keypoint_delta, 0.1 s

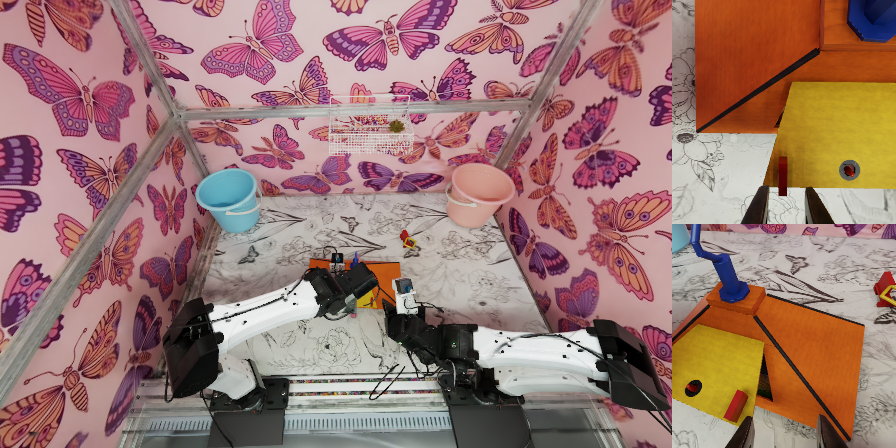R 136 723 314, -28 48 83, 96 6 29, 34. L -9 731 327, 2 90 44, 100 0 -5, 20. Camera 872, -1 78 63, 100 2 0

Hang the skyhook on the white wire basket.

R518479538498533475505531481 L506486490503493516494492516
